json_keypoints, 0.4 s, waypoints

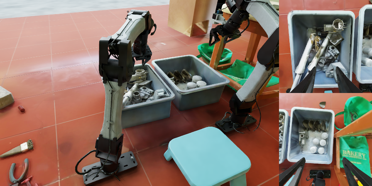R 272 -352 314, 47 1 -88, 1 -100 -1, 95. L 337 61 241, 33 -3 -94, -8 -100 1, 49. Camera -412 360 647, 75 -31 -58, -38 -92 0
{"right": {"points": [216.1, -353.7, 419.8, 272.1, -295.2, 314.4, 272.7, -409.8, 313.4]}, "left": {"points": [297.3, 65.1, 354.4, 333.6, 26.4, 241.3, 339.4, 95.7, 240.8]}}

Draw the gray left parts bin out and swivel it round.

{"left": {"points": [241.3, -62.6, 278.0, 287.0, -92.2, 167.4, 290.3, -36.1, 168.0]}}
